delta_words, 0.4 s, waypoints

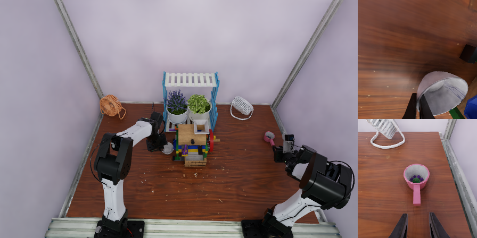R 518 829 482, -1 50 87, 100 0 1, 30. L -97 848 485, 22 97 6, 94 -22 25, 5. Camera 882, 0 77 63, 100 0 0

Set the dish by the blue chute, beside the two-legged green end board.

R right 0 tipaway 0 open 1 L right 12 up 3 away 3 ccw 1 close 5
